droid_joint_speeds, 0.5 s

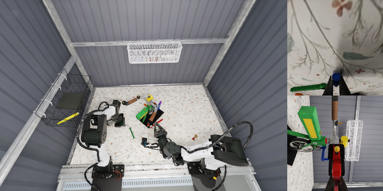R joints 79 89 28 66 63 -97, 214 -6 211, 96 26 5, -6 3 100, 7. L joints -6 106 64 -48 14 -99, 311 231 17, -1 -25 -97, 100 5 -3, 11. Camera -118 74 898, 64 -1 -77, -3 -100 -1

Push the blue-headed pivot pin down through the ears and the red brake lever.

[0.00, 0.00, 0.00, 0.00, 0.00, 0.00, 1.00, 0.00, 0.01, 0.02, -0.02, -0.01, 0.00, 1.00]
